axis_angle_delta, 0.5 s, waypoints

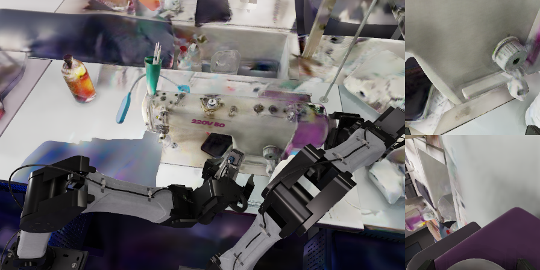R 435 -500 154, 77 23 -60, -62 3 -78, 66. L 279 -246 120, 85 -39 -36, -42 -91 -1, 91. Camera -101 -206 809, 57 8 -82, 14 -99 0

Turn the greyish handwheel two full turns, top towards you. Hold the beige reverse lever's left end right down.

right position: 0.2 0.1 0.4; rotation: -0.02 -1.00 0.00 25.8; gripper: 5.1
left position: 0.0 0.0 0.0; gripper: 9.2
